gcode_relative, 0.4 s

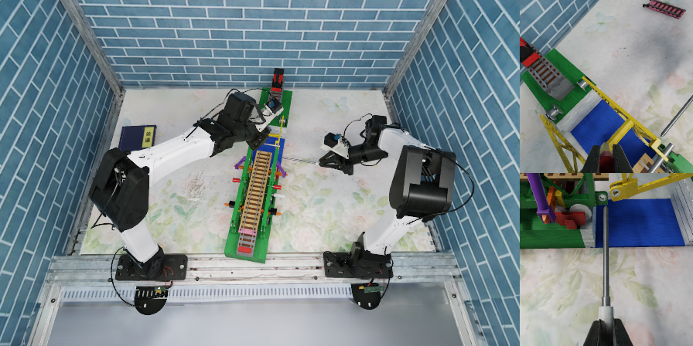R 312 -221 107, 14 76 -63, 98 -19 -1, 11. L 374 -31 204, 55 -58 -60, -81 -56 -19, 12. Camera -171 13 890, 49 -3 -87, -1 -100 2

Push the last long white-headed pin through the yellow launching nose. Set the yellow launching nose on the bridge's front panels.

T1 G91 G1 X0.0 Y0.0 Z0.0 A0.0 B0.0 C0.0 S0.0
T2 G91 G1 X0.4 Y-0.4 Z-1.6 A0.0 B0.0 C0.0 S0.0
